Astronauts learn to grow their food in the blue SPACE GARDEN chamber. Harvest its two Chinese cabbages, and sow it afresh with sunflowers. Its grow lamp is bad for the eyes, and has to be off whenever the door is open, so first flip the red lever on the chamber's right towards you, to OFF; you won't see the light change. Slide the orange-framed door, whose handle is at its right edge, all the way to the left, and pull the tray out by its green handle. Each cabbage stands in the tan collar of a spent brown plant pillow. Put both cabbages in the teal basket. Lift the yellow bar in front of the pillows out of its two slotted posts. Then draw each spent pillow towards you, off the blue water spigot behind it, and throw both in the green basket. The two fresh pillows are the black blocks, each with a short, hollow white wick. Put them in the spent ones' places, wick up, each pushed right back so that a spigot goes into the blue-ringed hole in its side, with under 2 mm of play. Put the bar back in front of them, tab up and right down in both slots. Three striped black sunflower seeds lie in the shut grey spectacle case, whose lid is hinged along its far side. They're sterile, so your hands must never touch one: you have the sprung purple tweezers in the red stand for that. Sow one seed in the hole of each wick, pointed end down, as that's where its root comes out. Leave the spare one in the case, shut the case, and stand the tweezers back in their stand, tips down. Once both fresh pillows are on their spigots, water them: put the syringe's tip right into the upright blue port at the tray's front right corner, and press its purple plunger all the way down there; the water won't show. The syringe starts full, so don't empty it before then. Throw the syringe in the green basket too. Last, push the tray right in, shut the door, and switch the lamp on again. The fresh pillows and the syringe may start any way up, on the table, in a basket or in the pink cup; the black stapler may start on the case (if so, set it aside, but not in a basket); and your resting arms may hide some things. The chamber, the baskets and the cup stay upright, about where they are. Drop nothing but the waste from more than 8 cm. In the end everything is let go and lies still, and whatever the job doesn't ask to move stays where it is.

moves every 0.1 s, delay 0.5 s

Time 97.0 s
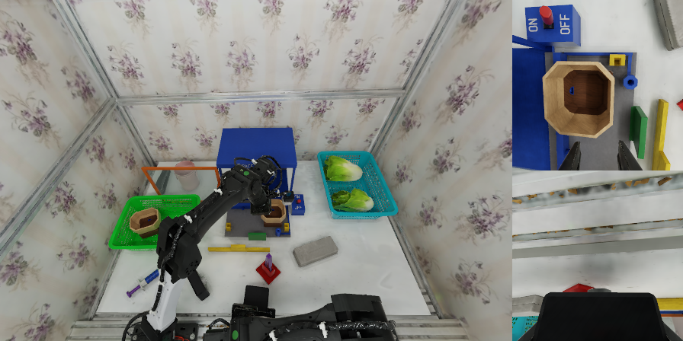C549 R487701283506586551401500512076 L500680358529595513499514401033

L502517492491499507500
L503516492492500507500
L502514491493500506500
L500512490494500505500
L499510490495499504500
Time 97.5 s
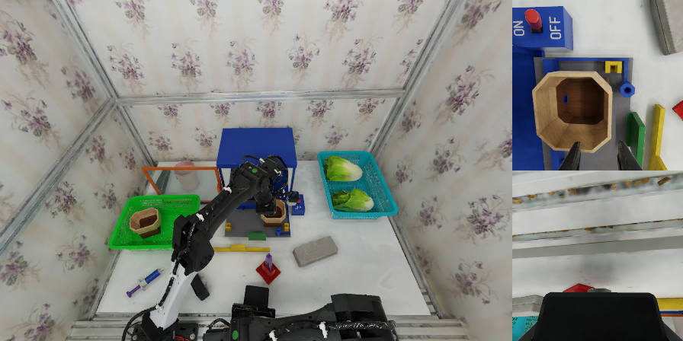C549 R487701283506586551401500512076 L502683358526596507498507400033

L501508493497499503500
L502507494497499502500
L502508495497500502500
L502507495498500502500
L502506497
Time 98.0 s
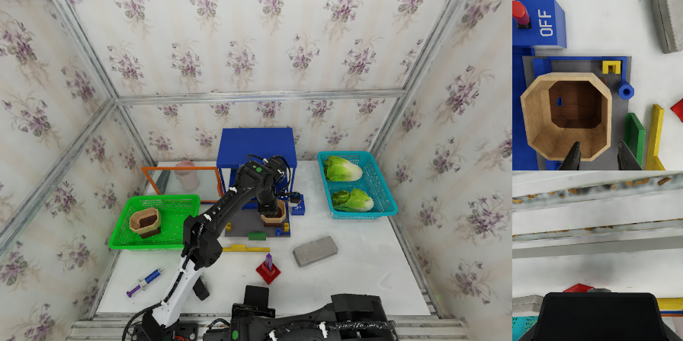C549 R487701283506586551401500512076 L503686358522598502498502400033

L501503499
L499502500
L498502501
L499501501
hold
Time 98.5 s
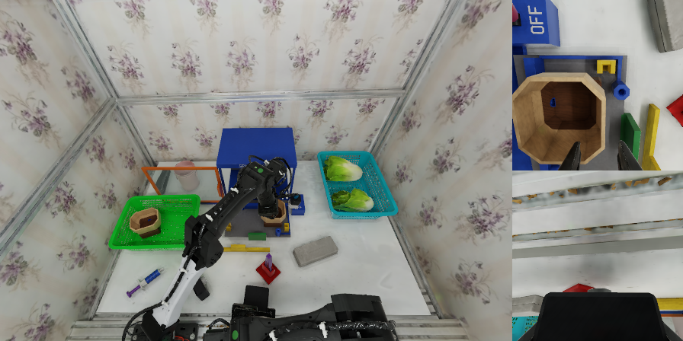C549 R487701283506586551401500512076 L503687357520598500498500400033

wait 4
L500507500
L501513498
L501509499
L504493503504500497500
L506479506507500495500
L505478505506500495500
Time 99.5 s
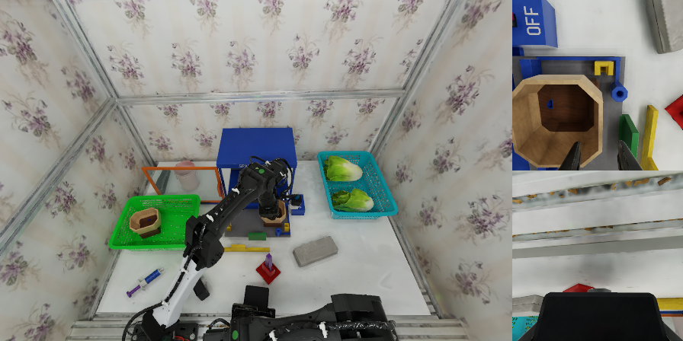C549 R487701283506586551401500512076 L504688356520598499498499400033

L504487503505500496500
L503496502505500497500
L503502501504500497500
L504505503505500497500
L505503505505500496500
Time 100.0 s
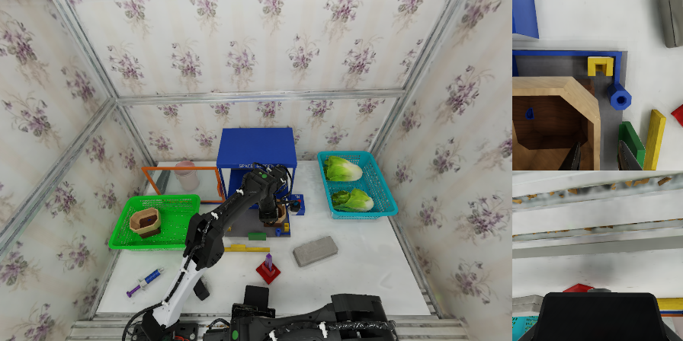C549 R487701283506586551401500512076 L503697355516599495499495400033

L505500506506500496500
L504494505505500497500
L503490504504500497500
L502488503503500498500
L501488502503500498500
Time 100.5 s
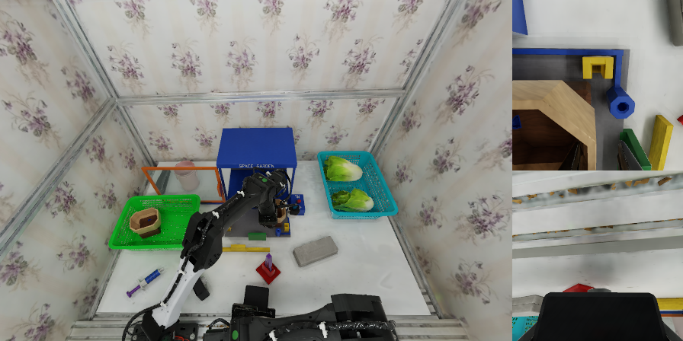C549 R487701283506586551401500512076 L503702354516599495499495400033

L501488501503500498467
L501488502503500498467
L499489499501500499487
L498490498500498500489
L498490498500499500489
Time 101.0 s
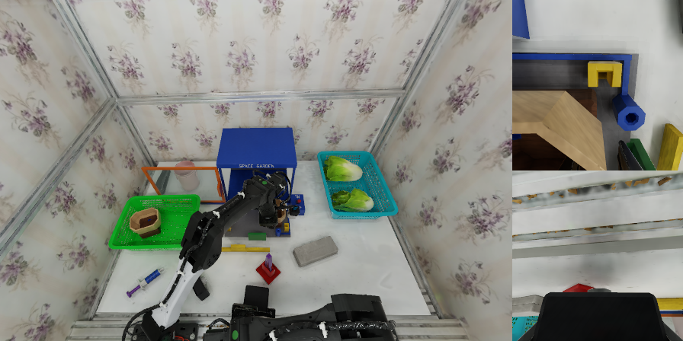C549 R487701283506586551401500512076 L503704355518598497499497400033

L498490499500499500489
L497491499
L498491499
L497491494
L497492490
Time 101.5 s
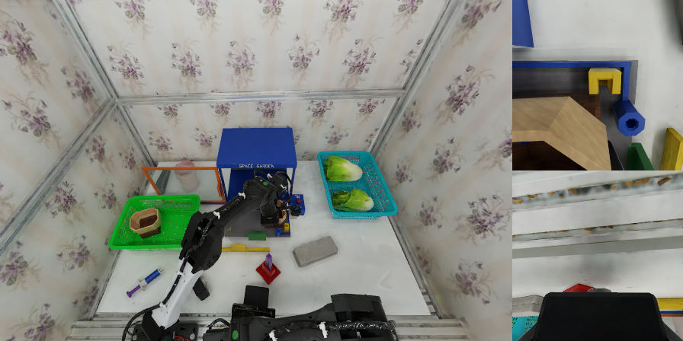C549 R487701283506586551401500512076 L505704355520598499497499400011

L497493485
L498492480
L497492481
L495492483496497502490
L494492483495495503490
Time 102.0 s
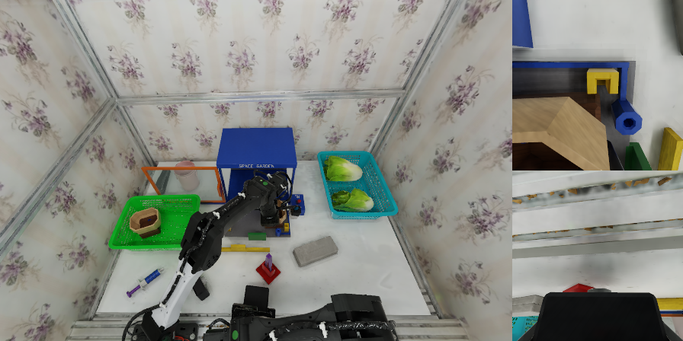C549 R487701283506586551401500512076 L505703355520598499498499400011

L494492483495495503490
L494484485495495503490
L494476486495495503490
L494466487495495503490
L494457488495495503490
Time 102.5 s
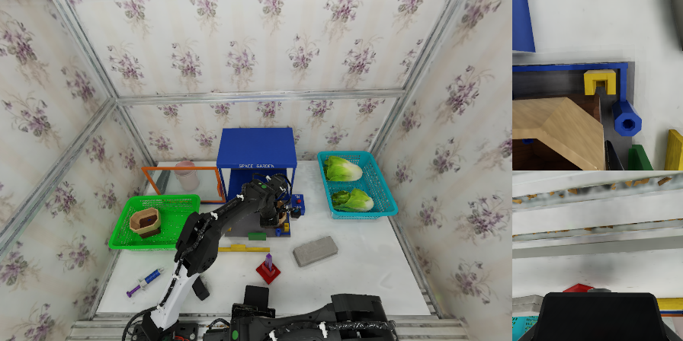C549 R487701283506586551401500512076 L505703355522597503494504400011

L494444489496496502490
L496439491497498501493
L502460497500500499494
L500493495497501501494
L499523494493502505494
L502527498494502504494
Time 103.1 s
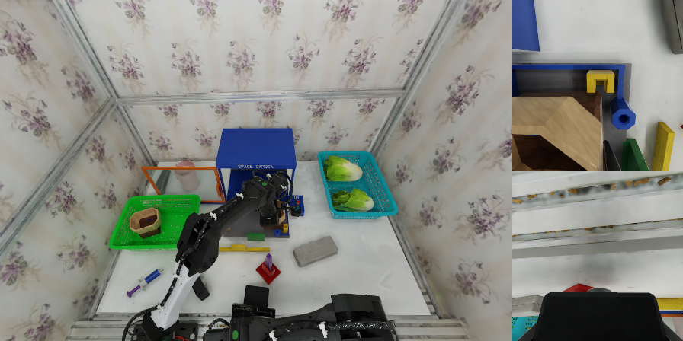C549 R487701283506586551401500512076 L504698353519598500498500400008

L507525503497502501494
L509524506
L509524507
L508520506
L506514503
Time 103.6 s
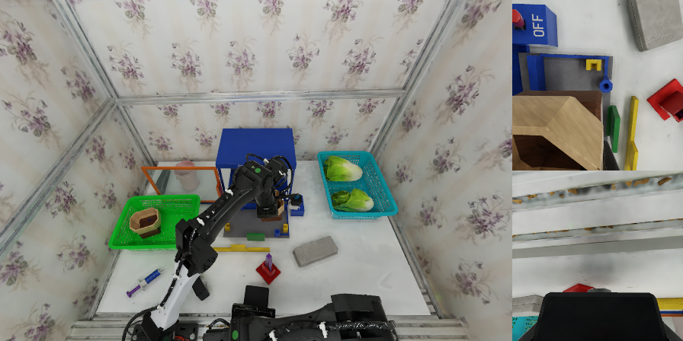C549 R487701283506586551401500512076 L502678350520598501500501400007

L504506501
hold
L501498499
L500498499
L500498499
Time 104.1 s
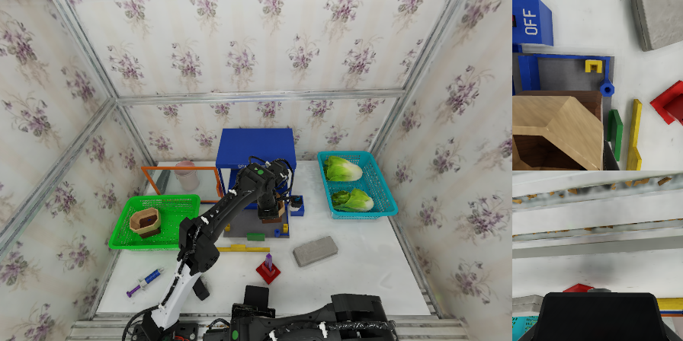C549 R487701283506586551401500512076 L503684351519598500500500400007

L499498499
L499498499
L499498499
L499498499
L499498499
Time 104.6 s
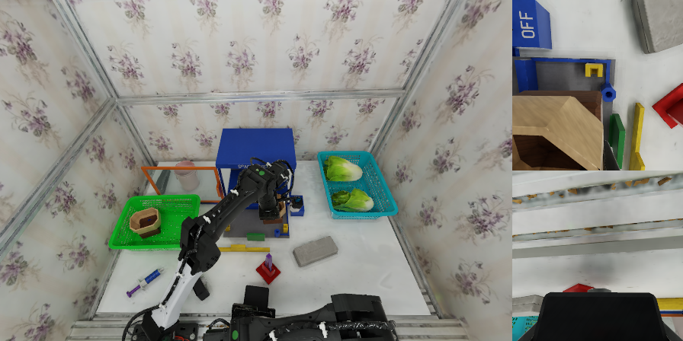C549 R487701283506586551401500512076 L504685352520598499499499400007

L499498499
L499498499
L499498499
L500498499
L500498500
L500498500
R499495503500501505490 L491486500502500499494
R497490506501501510490 L482474499505500497494
R497490506501501510490 L483474499505500497494
R495484509501501513490 L478464502507500495494
R492481510502501516490 L473462507508499494494
R491480512502501518490 L464465506506499496494
R492483510502500515490 L473473506505499497494
R490482510502500516490 L471477504504500497494
R489482511503500517490 L467483499
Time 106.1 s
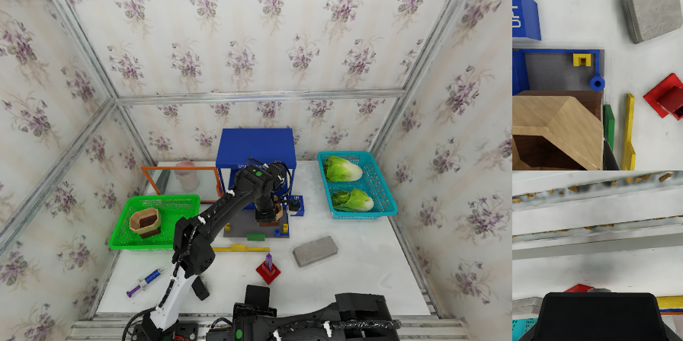C549 R487701283503586551401496512076 L500682348519598498497499400007

R489480512503500519490 L458483498
R489481510503500517490 L466482501
R487479510503500518490 L466482500503501499494
R486479511503500519490 L464486497
R487478513503501520490 L458488495
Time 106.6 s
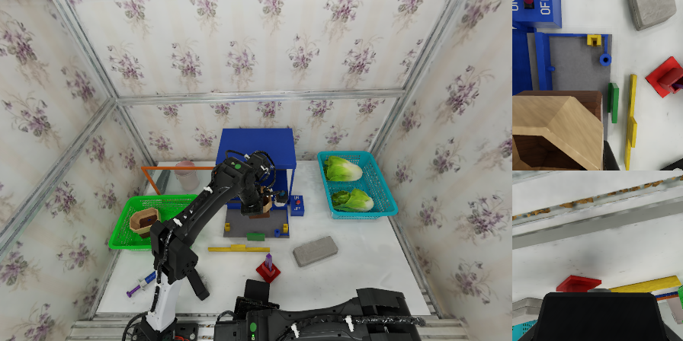C549 R487697286492585552403482514076 L489671350523597504499504400007

R487479511503501518490 L465489498
R485477510503500519490 L465489498502501500494
R485477511503500520490 L464492496
R485475512503500522490 L457494495
R485476511503500520490 L464493498
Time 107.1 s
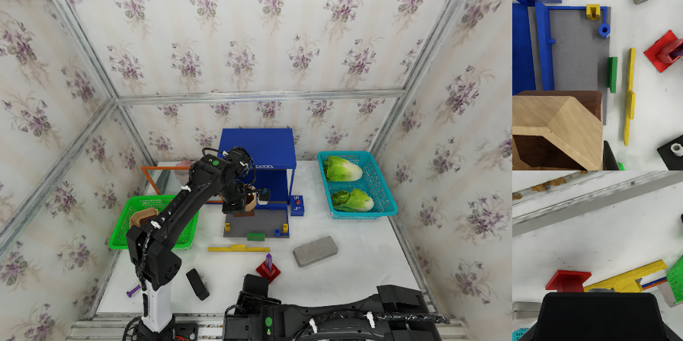C549 R486693289479582554407467514076 L475667349523597505499505400007

R483474510503500521490 L465494497
R483473511503500522490 L464497496502502500494
R484471512503501524490 L457499494
R484473510503501521490 L465498497
R482471509503500522490 L466499497502502500494
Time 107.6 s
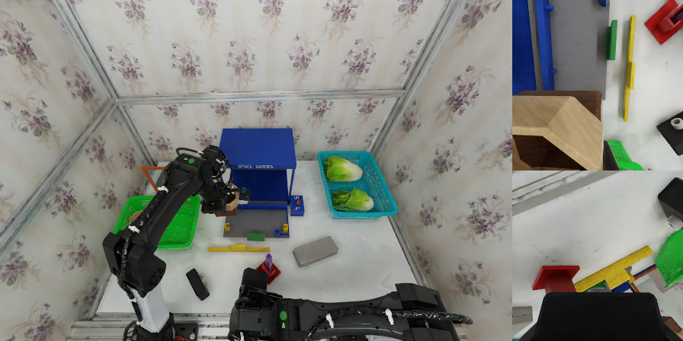C549 R485689292468576556413453514076 L459665349522597505500506400007

R482470510503500523490 L466502496
R484468512503501525490 L459505496500502500494
R484469510503500523490 L466502498
R482466509503500524490 L468504497500502500494
R482466509503499525490 L467507495499503500494
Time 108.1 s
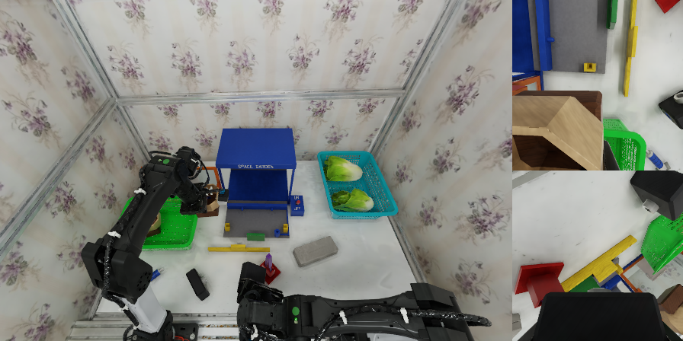C549 R483685295457570558421440513076 L444664348521598506500506400007

R482464510503500527490 L461510494498503500494
R483465508502499524490 L467507495
R482463507502499525490 L469511495498502500494
R482461507503498527490 L469517494497503500494
R483460509503498528490 L463521495496502500494
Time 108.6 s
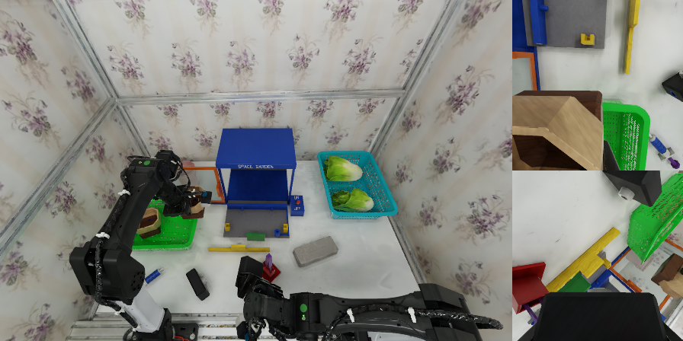C549 R482681299449561560431429513076 L430667348520598505500505400007

R484462507503498525490 L469518497497501500494
R483458507503498526490 L473524499497502500494
R483456506503498528490 L475534499497503500494
R485455508504498530490 L471541498497502500494
R486457506504498527490 L474534500
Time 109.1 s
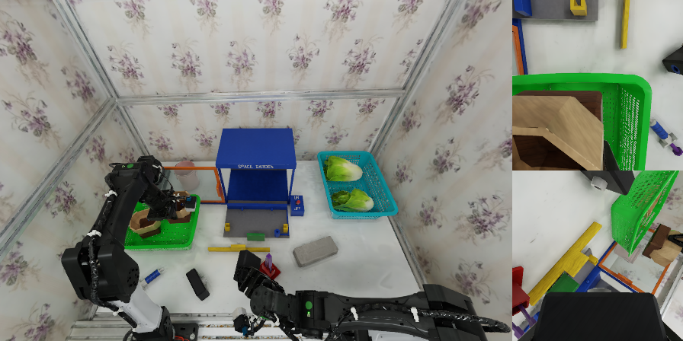C549 R480678302441551563442419512076 L417671346520598503499503400007

R485452508504498530490 L483521503
R484446510505498534490 L491510504
R485444513505499538490 L495507502
R485443514506499540490 L496507499
R485442513506498541490 L496507498497500500528
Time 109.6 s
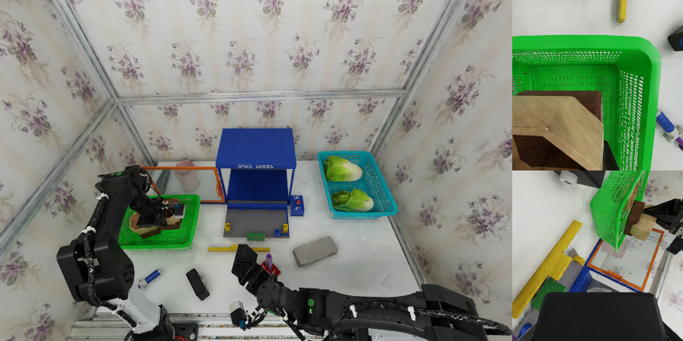C549 R478674305435540564456411511076 L406681344521598500499500400007

R486439512506498542490 L496507498496500500528
R488435511506498544490 L496507498496499500520
R491433510507498544490 L496505498497499500500
R495440506506497537490 L498487498500499501500
R499446501506497530490 L499469498
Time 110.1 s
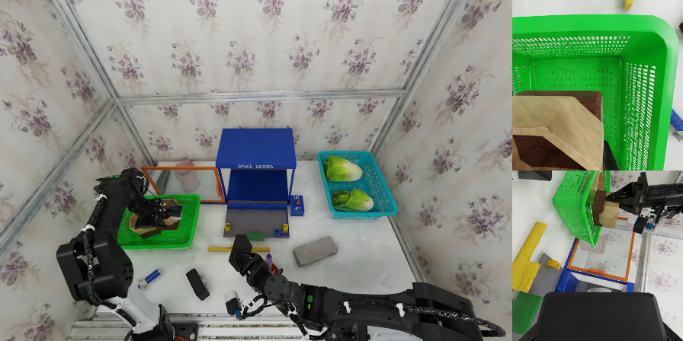C549 R475667311429521567478403508076 L404683345520598502498503400010

R502449497506496524490 L500467498502499501500
R502455496505496521490 L511465493503493496500
R501461496504496518490 L522468485501487491500
R501464497504496516490 L531467483501481486540
R502467497504497515490 L538467484502478483540
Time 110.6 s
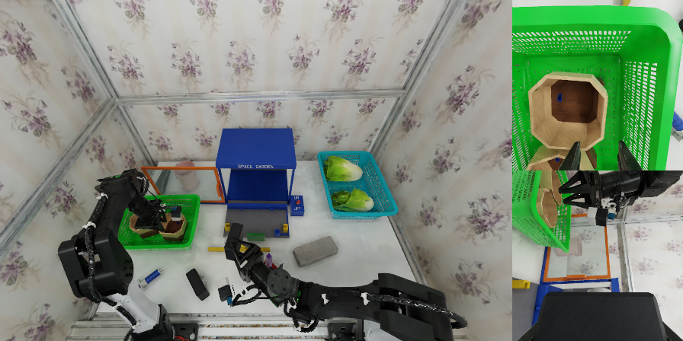C549 R471661317428499570506400505076 L403683345520598500498500400033

R502470497504498513490 L541472484500477480540
R502474498503499511490 L542477484498477478523
R502480498503499508490 L543479485496478477513
R502486499502500506490 L543478486496479476500
R502492499501500503490 L543477487495479475500
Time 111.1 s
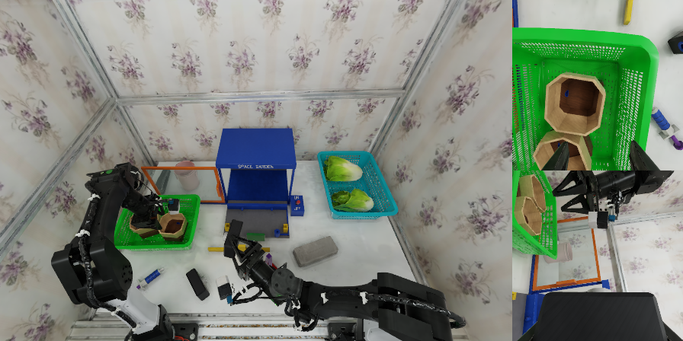C549 R470656316427491568515401504076 L406673344524597505508503400062

R502496500 L542476487494480475500
L541476487493481474500
L540477488492482474500
L538477488490483474500
L537477488489483475500
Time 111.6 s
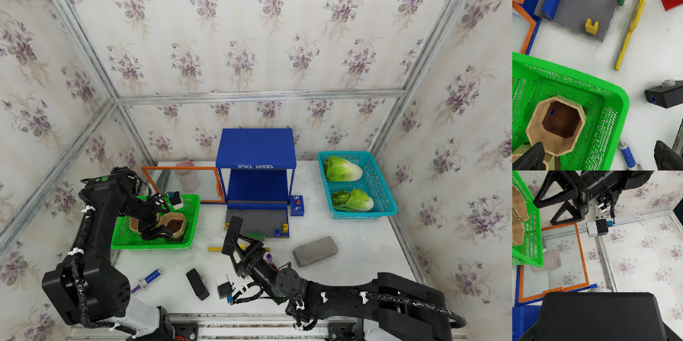C549 R470649316427482566525403501076 L417667339542590511534496406095

R500503501 L535477489487484475500
R500503501 L534477489486485476500
R499503501 L532477490485485477500
R499503501 L531478489483486477500
R499503501 L529479489482486478500
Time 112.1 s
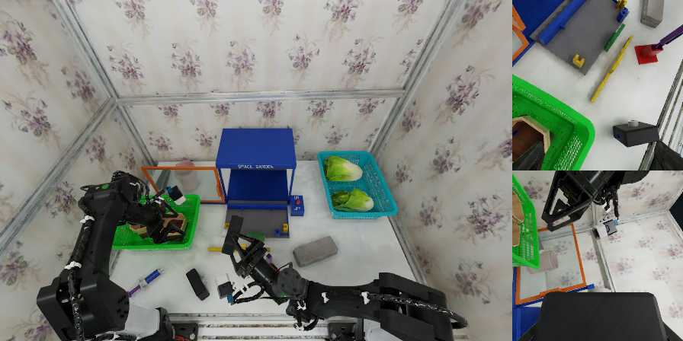C549 R471648316428481566526403501076 L428662334561578514551475417095

R500502500 L528479489481486479500
R500502500 L527479489480487480500
L525479490480487481500
L525479491481487481500
L525480491481486481500
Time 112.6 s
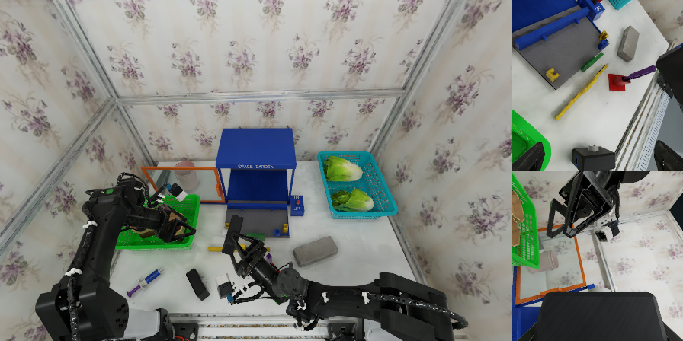C549 R471648316428481566526403501076 L437658331575565513556449435095

L527478491483484481500
L529476492485483480500
L528475493488483481500
L525475496491484482500
L521476501493486484500
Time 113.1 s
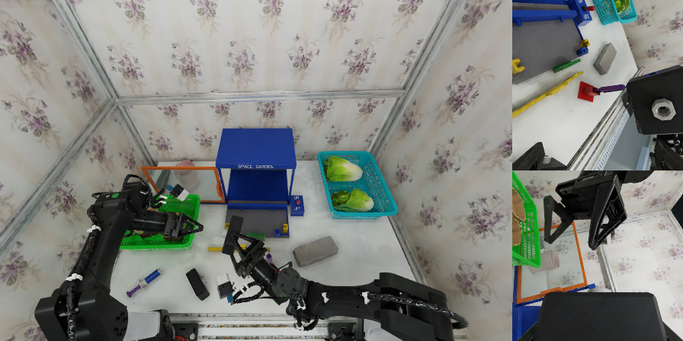C549 R471649316427482566525403501076 L445654328584553511553424461095

L515479504496490487500
L513481505497492489500
L511483504498494490500
L512484500498494491500
L511483500500494492500
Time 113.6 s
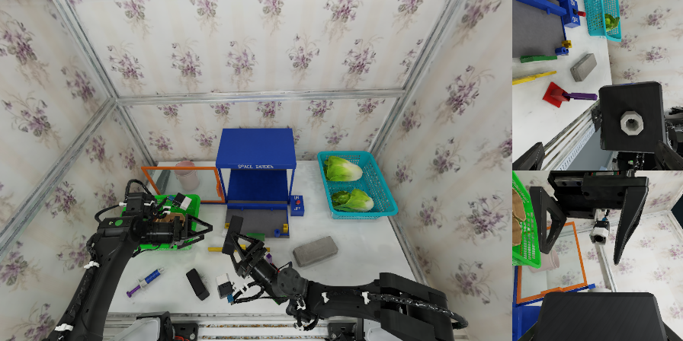C549 R471649316427482566525403501076 L454651322589541520544411488095

L511484500500494493500
L510485501500494493500
L507488502501495495500
L504489503503496497500
L503489503504498498500
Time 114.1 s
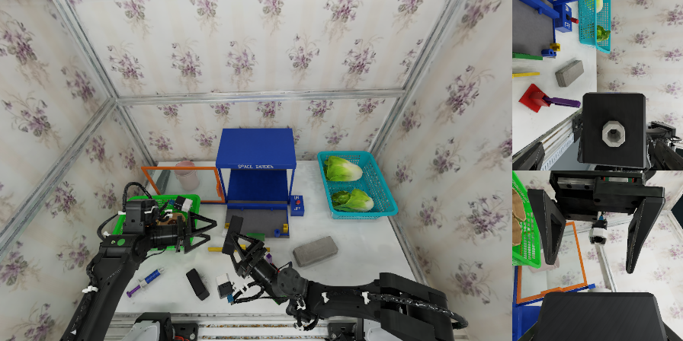C549 R471649316427482566525403501076 L458648322590534526535406500095

L503491502505499499500
L503491501505500499500
L502492500506500499500
L502493500505500499500
L501495500504500499500
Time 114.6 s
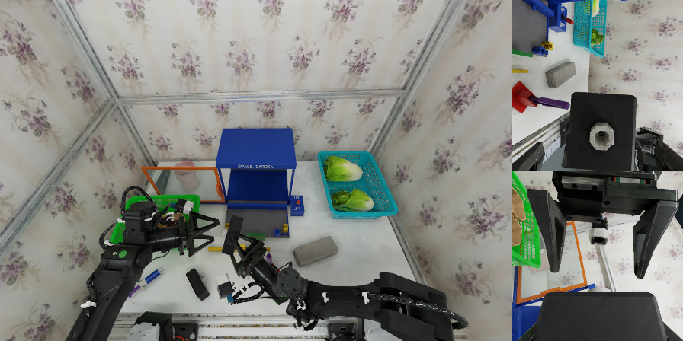C549 R471649316427482566525403501076 L460646322590531530530405507095

L501497500
hold
hold
hold
hold
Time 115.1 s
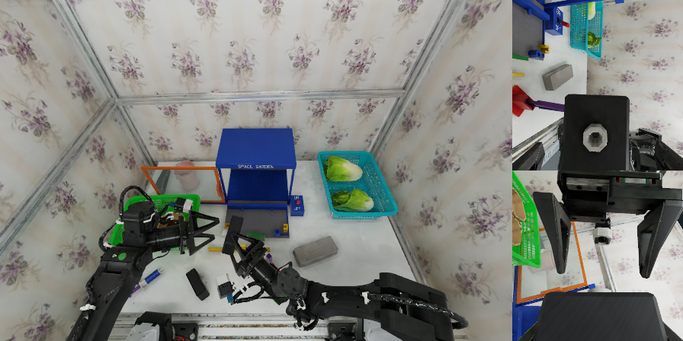C549 R471649316427482566525403501076 L461644322590529532529404504095

L511506501500501499500
L520511503500502499500
L523512505501502498500
L519505510
L515502513502497498500
L513500513502497499500
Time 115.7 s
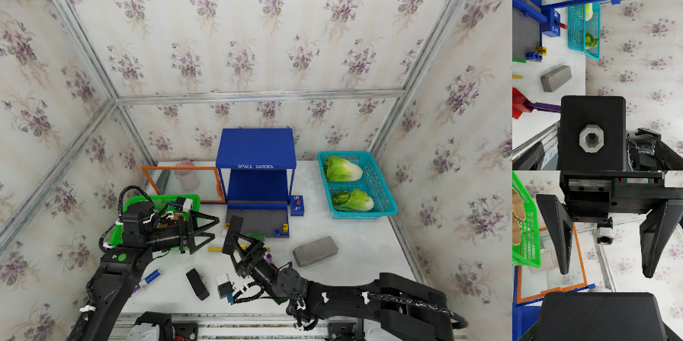C549 R471649316427482566525403501076 L461644322591528532528404502095

L511501512501497499500
L508501511
L507502510
L507502509
L507502508
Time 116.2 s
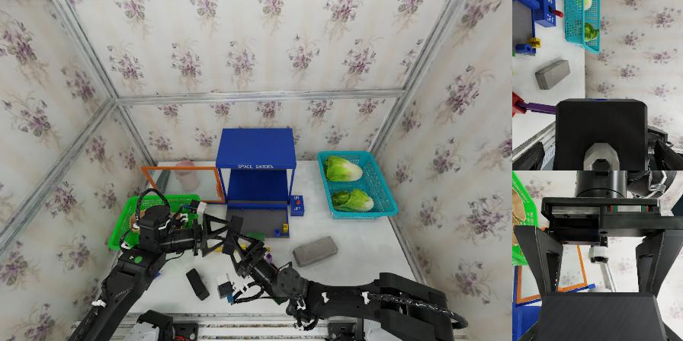C549 R471649316427482566525403501076 L470648321592527528527404501095

L507503508
L505503507
L502502506
L501502505
L500502504
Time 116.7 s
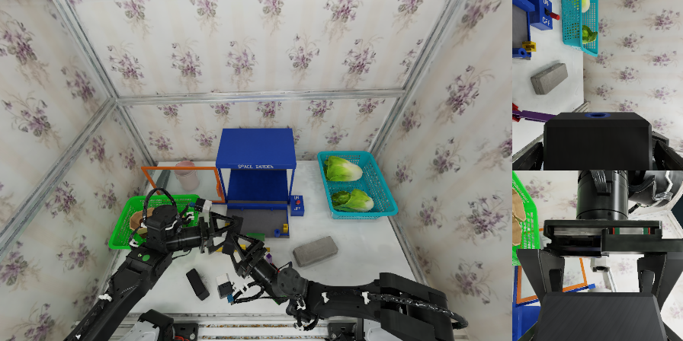C549 R471649316427482566525403501076 L473649323592526529526404501095

L500502504
L500502503
L500502503500500500473
L500501502500500500473
L500500501500500500486
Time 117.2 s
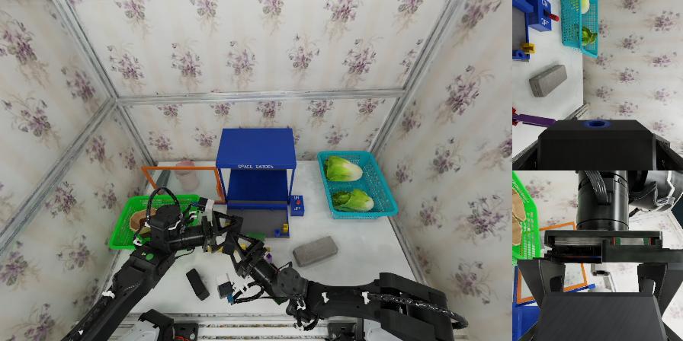C549 R471649316427482566525403501076 L475649324592525530526404501095

L500500500500500500492
L500500500500500500492
L500500500500500500492
L500500500
hold
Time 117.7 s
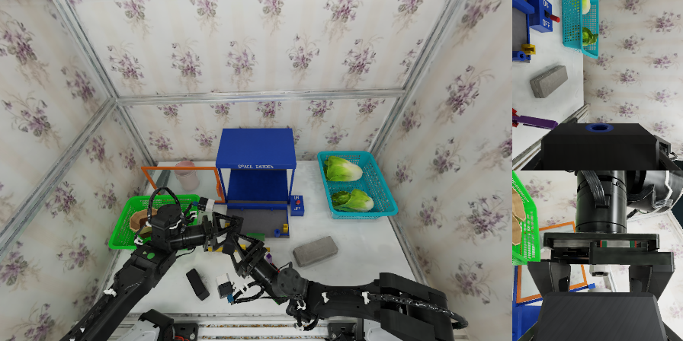C549 R471649316428482566525403501076 L475650325592526530527404501076

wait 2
R500500500500500500520
R500500500500500500520
R499501500500500500514
R499504501 L500497500
R499505501 L500496499
R498506501 L500497499
R509509491 L500497499
R519512482 L500497499
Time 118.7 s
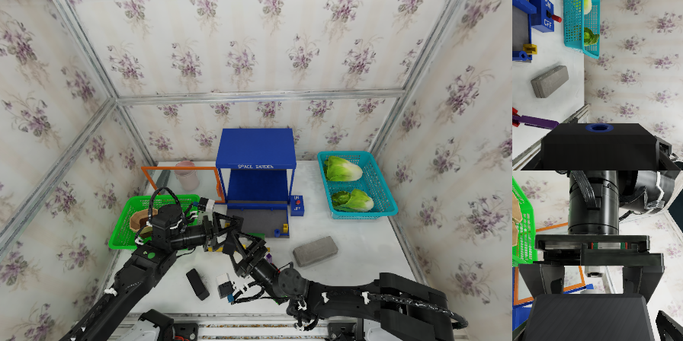C549 R471647316428480566527404500094 L475650325592526530527404502076

R530513474 L500496499
R534504471 L500497499
R530497478501502503500 L500497499
R520495489501503503500 L500497499
R510496498501503502500 L500497499
R505498502 L500503506502500505490
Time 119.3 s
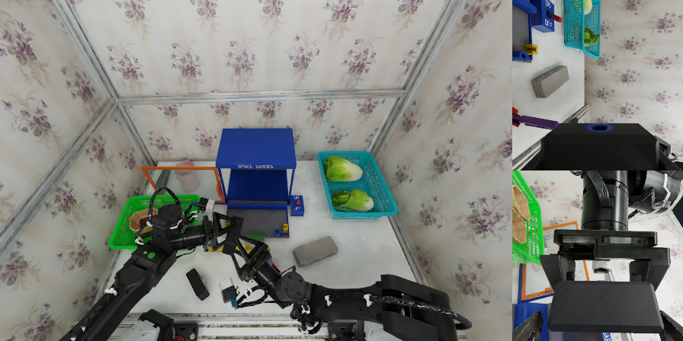C549 R474652313427483566524403502095 L475651325592526530527404502076

R504499501 L500509512503499510490
R503499500 L499517521504499517490
R503500500 L498525528504497522490
R502499500 L498531530504497526490
R502499500 L497535530504497528490
